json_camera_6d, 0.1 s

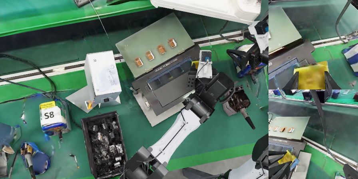R 346 -151 1011, -67 -43 61, 70 -63 33, 95. L 234 -83 1082, 6 -67 74, 100 3 -6, 44. Camera 1177, 0 -20 -98
{"right": {"position": [0.346, -0.151, 1.011], "rotation": [-0.242, -0.644, -0.726, 0.703, -0.632, 0.326], "gripper": 0.095}, "left": {"position": [0.234, -0.083, 1.082], "rotation": [-0.023, -0.739, -0.674, 0.998, 0.026, -0.063], "gripper": 0.044}}

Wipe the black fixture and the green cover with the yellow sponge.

{"right": {"position": [0.346, -0.151, 1.011], "rotation": [-0.242, -0.644, -0.726, 0.703, -0.632, 0.326], "gripper": 0.095}, "left": {"position": [0.239, -0.077, 1.083], "rotation": [0.016, -0.756, -0.655, 0.997, 0.058, -0.042], "gripper": 0.040}}
